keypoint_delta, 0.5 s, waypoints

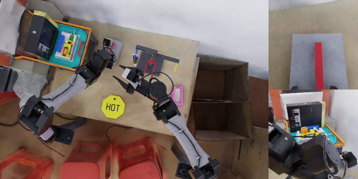R -63 710 112, -85 11 51, 52 0 86, 44. L -137 935 251, 22 72 65, 94 1 -33, 35. Camera 1010, 0 100 6, 100 0 0

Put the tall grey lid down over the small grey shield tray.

R500501499502499506498499498 L508498514500495506508497502
